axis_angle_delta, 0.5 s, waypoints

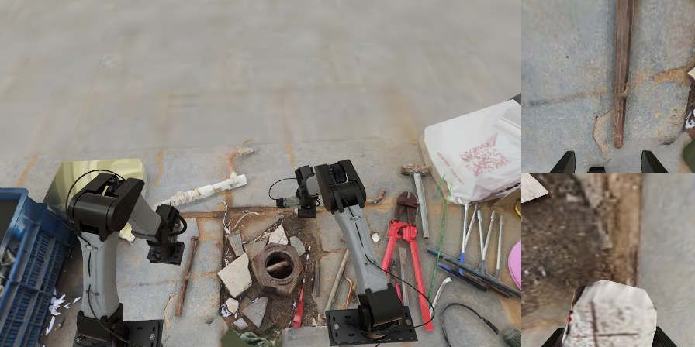R 465 -233 62, 19 -2 -98, 98 -6 19, 60. L 252 245 158, -1 0 -100, -14 -99 0, 49. Camera -112 -46 1201, 55 -2 -83, -5 -100 -1

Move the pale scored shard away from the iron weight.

right position: 8.1 -6.8 -2.2; rotation: 0.01 -0.93 0.36 7.4; gripper: 5.3
left position: 0.0 0.0 0.0; rotation: 0.35 0.93 0.05 0.1; gripper: 5.0
